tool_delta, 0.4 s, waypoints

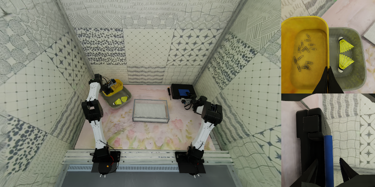R 479 800 641, -36 18 92, 2 -98 20, 54. L -277 733 632, 41 82 39, 65 4 -76, 4. Camera 872, 0 77 64, 100 0 0

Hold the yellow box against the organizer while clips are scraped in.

R500500500500501500500 L498500504499500500496
